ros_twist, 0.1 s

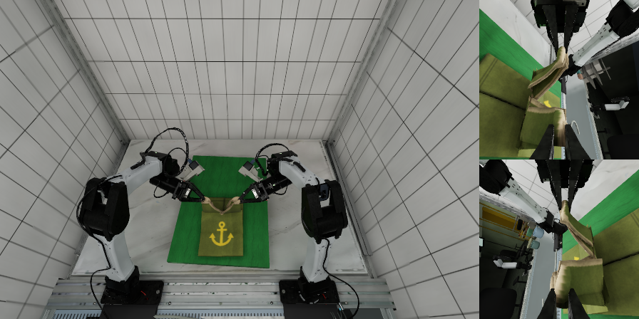R 255 -72 213, -36 90 -24, 57 1 -82, 12. L 262 70 210, -35 -91 -23, -59 2 81, 11. Camera -108 -66 886, 63 0 -78, 0 -100 0

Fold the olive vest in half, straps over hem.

right_twist: {linear: {x: 0.106, y: 0.002, z: -0.089}, angular: {x: 0.02, y: -0.06, z: 0.00}}
right_gripper: {position: 0.000}
left_twist: {linear: {x: 0.101, y: 0.005, z: -0.090}, angular: {x: 0.01, y: -0.04, z: -0.01}}
left_gripper: {position: 0.000}
